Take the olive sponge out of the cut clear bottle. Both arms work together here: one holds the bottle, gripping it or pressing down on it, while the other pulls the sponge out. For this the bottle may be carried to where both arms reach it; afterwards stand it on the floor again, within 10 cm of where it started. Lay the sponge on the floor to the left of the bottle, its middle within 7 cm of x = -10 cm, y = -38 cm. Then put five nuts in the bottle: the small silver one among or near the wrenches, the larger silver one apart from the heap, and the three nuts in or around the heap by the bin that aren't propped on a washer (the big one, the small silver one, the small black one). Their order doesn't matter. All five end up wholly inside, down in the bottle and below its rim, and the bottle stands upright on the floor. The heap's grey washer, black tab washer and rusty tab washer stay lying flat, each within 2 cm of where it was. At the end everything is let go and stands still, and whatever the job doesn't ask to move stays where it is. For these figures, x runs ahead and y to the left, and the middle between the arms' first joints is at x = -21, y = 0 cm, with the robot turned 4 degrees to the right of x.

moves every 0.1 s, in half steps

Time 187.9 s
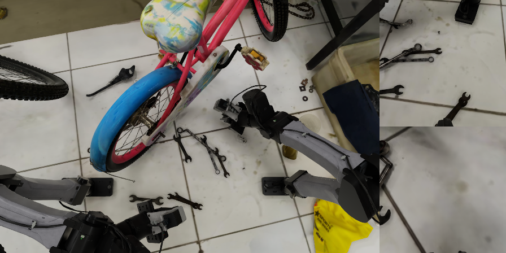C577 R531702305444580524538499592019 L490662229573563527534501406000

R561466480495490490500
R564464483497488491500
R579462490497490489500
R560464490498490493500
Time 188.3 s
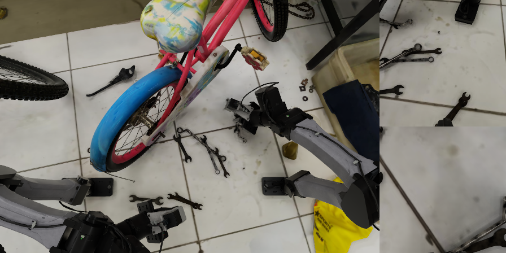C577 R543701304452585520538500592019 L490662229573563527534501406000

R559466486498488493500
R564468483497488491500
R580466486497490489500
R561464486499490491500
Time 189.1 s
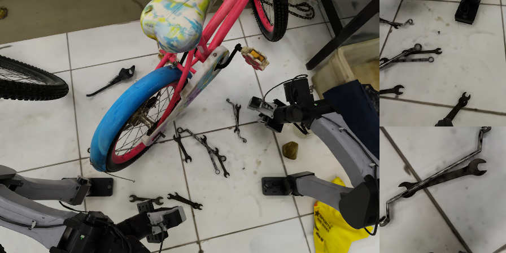C577 R566699304465593513537501593019 L490662229573563527534501406000

R568474485499490485500
R575476483497490484500
R590476483495492482500
R571478483497492484500
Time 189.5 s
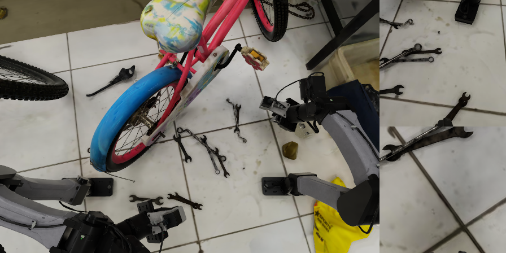C577 R579698304473595512538499593019 L490662229573563527534501406000

R568482480495490484500
R574484480491490482500
R590484481490492480500
R571486483490492484500
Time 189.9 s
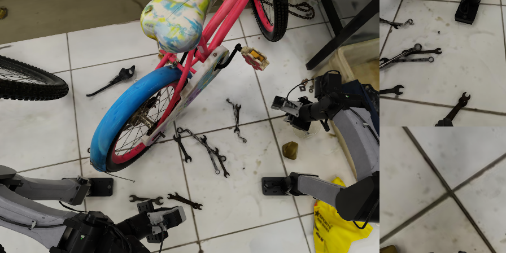C577 R591696304482598510537497593019 L490662229573563527534501406000

R568488478489490484500
R573486478489490484500
R587486480487492481500
R568486480490492484500
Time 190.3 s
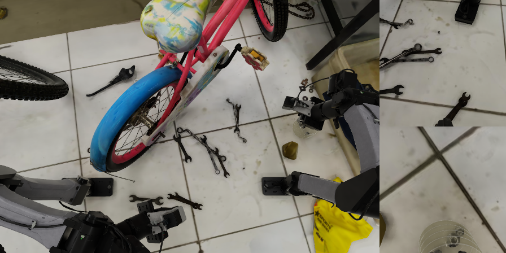C577 R603696303491599507537497593019 L490662229573563527534501406000

R566498478488492486500
R569508476488492486500
R580516480487494483500
R557508485492492487500
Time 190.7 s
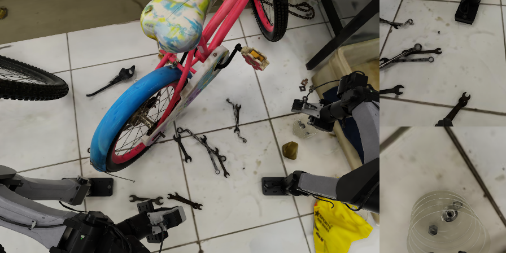C577 R614699301498600501537500593019 L490662229573563527534501406000

R533520494497492491500
R515528499502492494500
R509540497
R507544492
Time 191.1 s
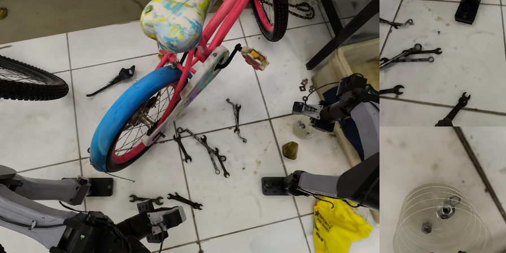C577 R616703301501600501534499594019 L490662229573563527534501406000

R506530494
R506524496
R504520495
R503524490
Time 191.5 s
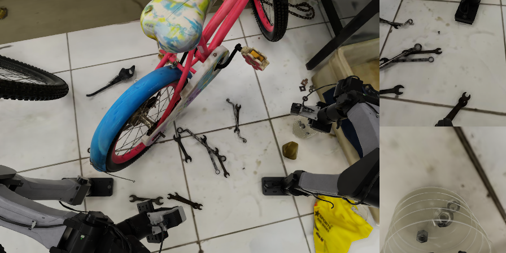C577 R617707302501600502534498594019 L490662229573563527534501406000

R501524490
R501522490
R501522490
R501516490
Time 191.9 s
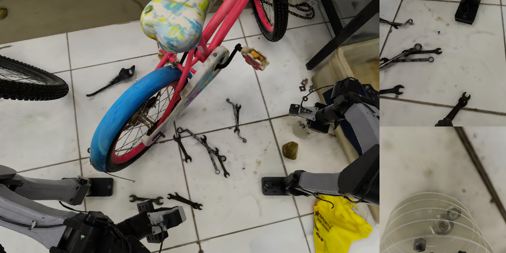C577 R617710302502600502534498594019 L490662229573563527534501406000

R502512488
R502506488
R500504487
R499504485
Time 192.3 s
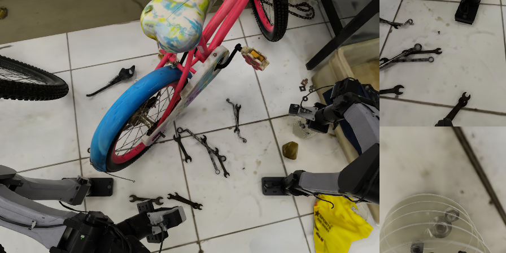C577 R617711302502600502534497594019 L490662229573563527534501406000

R499504485
R499504485
R499504485
R499504485
R499504485
R499500489
R500498494
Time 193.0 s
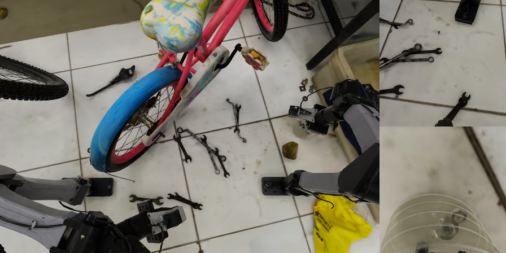C577 R617712301501600501533499594019 L490662229573563527534501406000

R499496496
R499498496
R499498496
R499498496
R499498496
R499498496
R499498496
R499496497
R499496497
R499496497
R499496497
R499496497
R499496497
R499496497
R499496497498500499514
R499496497498500499508
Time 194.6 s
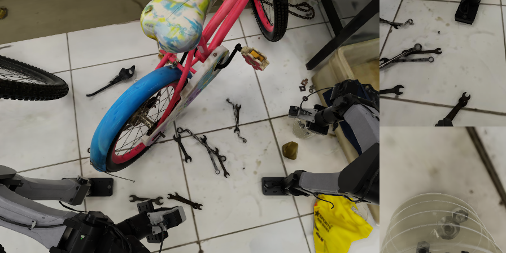C577 R617712300501600500533499594027 L490662229573563527534501406000

hold
hold
hold
hold
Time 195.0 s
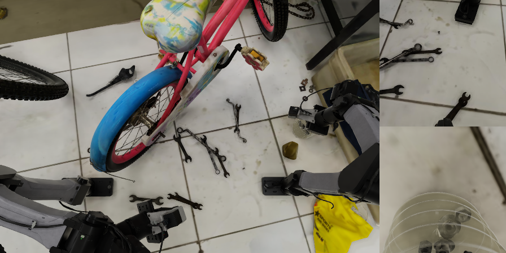C577 R617712300501600499533500594028 L490662229573563527534501406000

R499496504
R499462504
R501428504
R502396507
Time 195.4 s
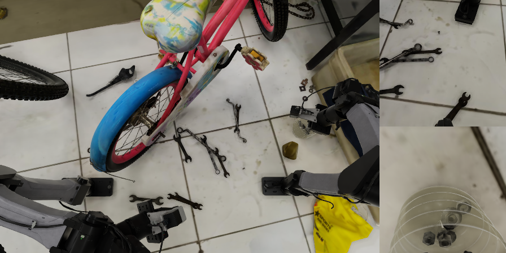C577 R618706300501600499533500594028 L490662229573563527534501406000

R501382504
R496386494
R492394485495502503500
R493430483492502504500
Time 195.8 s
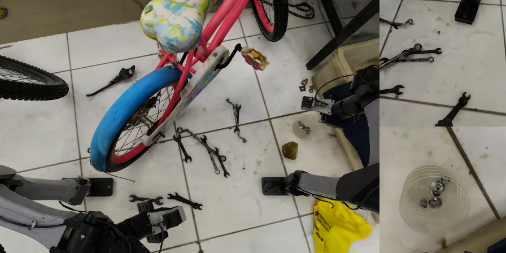C577 R619688302503600503533496594028 L490662229573563527534501406000

R493462483492502504500
R492488485492502504500
R494494494
R497494501
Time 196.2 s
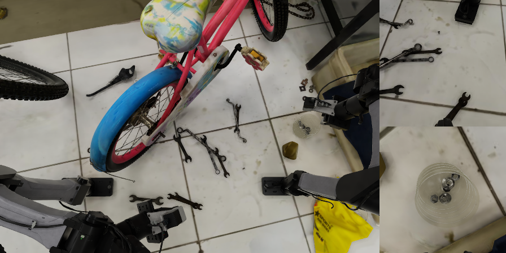C577 R618686299501600499533501594028 L490662229573563527534501406000

R500494506
R499494508
R501494509
R501494509
R501494509
R501494509
R501494509
R501496509
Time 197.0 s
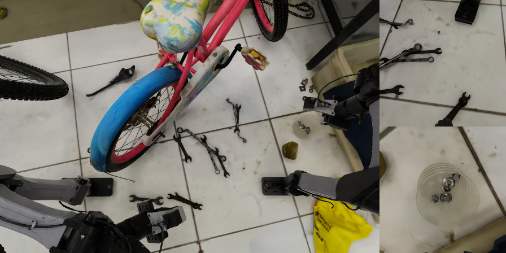C577 R618686299501600499533501594028 L490662229573563527534501406000

R500496506
R500496506
R500496506
R500496506
R500496506
R500498506
R501498504
hold
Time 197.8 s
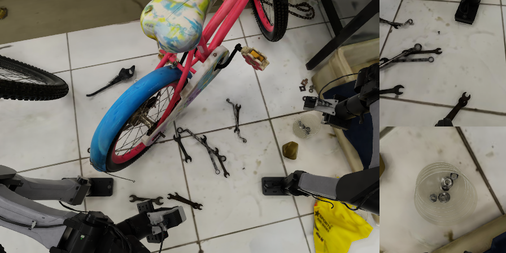C577 R618685300501600499533500594028 L490662229573563527534501406000

hold
hold
hold
hold
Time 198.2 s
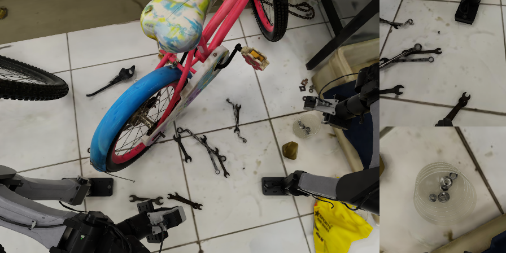C577 R618685300502600500534500594028 L490662229573563527534501406000

hold
hold
hold
hold
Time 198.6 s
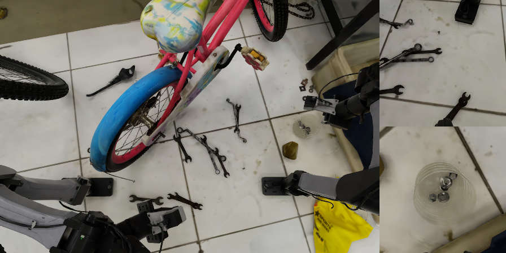C577 R618685300502600500534500594028 L490662229573563527534501406000

hold
hold
hold
hold
